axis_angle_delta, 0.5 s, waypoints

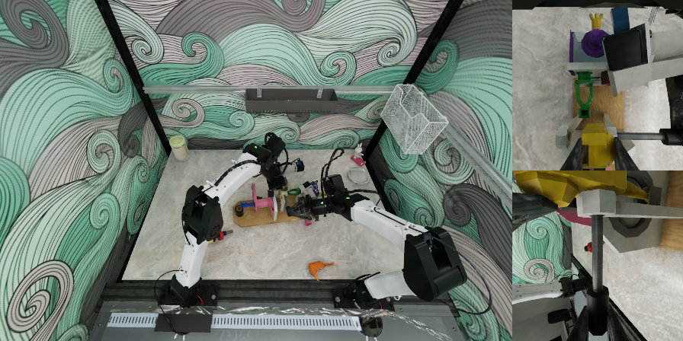R 261 -62 156, 5 88 -48, 4 -48 -88, 17. L 361 -39 188, 8 -51 -85, -99 -16 0, 29. Camera -132 66 861, 65 1 -76, 1 -100 0

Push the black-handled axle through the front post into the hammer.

right position: -0.5 -0.1 -0.2; rotation: -0.54 -0.80 0.26 1.8; gripper: 0.0
left position: 0.0 -0.1 0.2; rotation: 0.59 0.58 -0.56 0.3; gripper: 0.0
